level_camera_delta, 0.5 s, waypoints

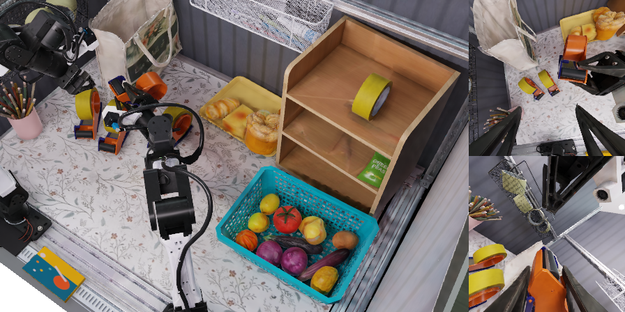R -299 982 917, -63 -27 72, 56 -81 19, 46. L -390 912 913, 33 81 48, 67 15 -73, 77. Camera 1248, 0 81 59, 100 1 0

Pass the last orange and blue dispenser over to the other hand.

R500500500500500500459 L533500485494514502499
